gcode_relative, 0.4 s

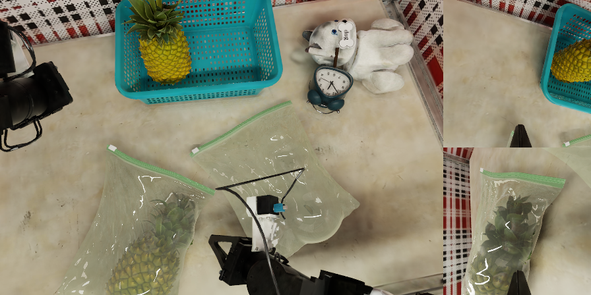R 209 2 104, 59 61 -53, -9 -60 -79, 0. L 494 221 227, 58 -9 -81, 17 -96 23, 0. Camera 156 -4 754, 33 -5 -94, -19 -98 -1

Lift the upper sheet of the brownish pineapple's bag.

T1 G91 G1 X0.3 Y0.4 Z-0.8 A-0.3 B0.4 C0.1 S0.0
T2 G91 G1 X0.4 Y-0.3 Z0.3 A-0.2 B0.0 C-0.1 S0.0
